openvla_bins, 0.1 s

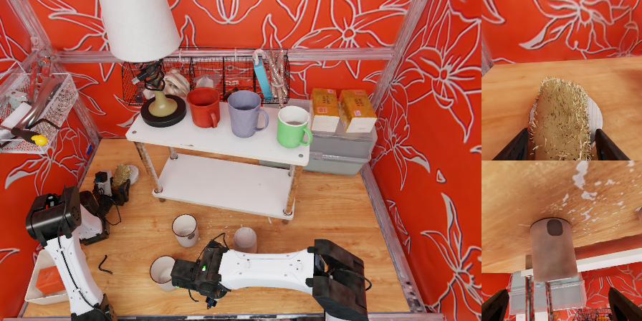R -18 267 779, 19 -1 98, -90 -41 17, 93. L -463 79 1054, 16 -66 74, 99 12 -11, 65. Camera 882, -1 -64 -76

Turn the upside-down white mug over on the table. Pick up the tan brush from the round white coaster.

128 129 130 127 130 125 252 128 128 128 128 128 128 179
